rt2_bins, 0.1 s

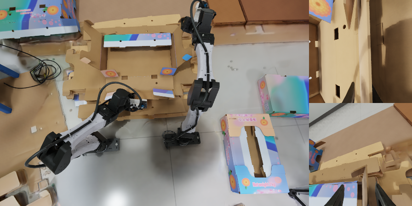R 554 -276 329, 88 18 -43, -2 -91 -41, 46. L 241 22 128, 61 -50 -62, -69 5 -72, 18. Camera -151 -29 1017, 36 -6 -93, -8 -100 3

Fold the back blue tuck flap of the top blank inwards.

0 131 128 127 128 127 127 125 128 128 128 128 128 128 255
